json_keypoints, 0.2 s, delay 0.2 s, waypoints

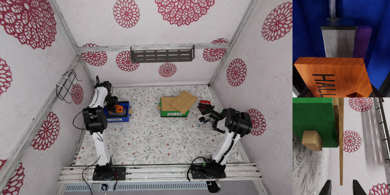R 434 -357 98, 73 68 0, 1 0 100, 31. L 433 309 98, 0 -17 -98, 100 -1 0, 69. Camera -115 52 888, 64 1 -77, -2 -100 -3
{"right": {"points": [346.0, -438.4, 98.6, 433.8, -356.8, 72.9, 434.2, -356.9, 123.4]}, "left": {"points": [433.2, 329.9, 215.9, 477.5, 308.4, 97.8, 388.6, 309.5, 97.7]}}

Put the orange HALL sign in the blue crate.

{"right": {"points": [346.6, -439.2, 97.6, 434.1, -357.0, 73.0, 434.2, -357.3, 122.5]}, "left": {"points": [431.8, 330.0, 193.4, 472.5, 311.2, 74.8, 390.4, 311.6, 75.0]}}
